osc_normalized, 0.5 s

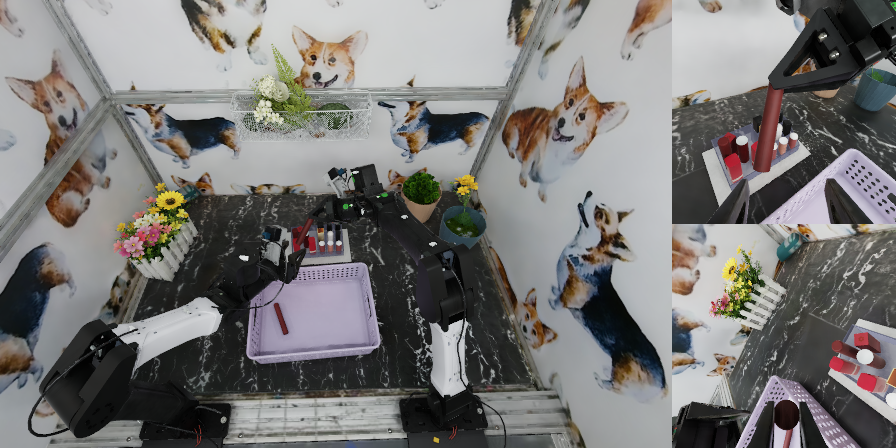R 453 -1 227, 19 87 -45, 48 -48 -74, 17. L 357 53 206, 79 -56 -25, -54 -83 13, 53. Camera -129 -44 889, 64 -2 -77, -3 -100 0

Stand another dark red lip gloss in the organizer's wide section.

[0.182, 0.048, -0.026, -0.341, -0.360, -0.056, 0.95, -0.254, 0.076, -0.245, 0.097, 0.389, 0.417, -0.16]
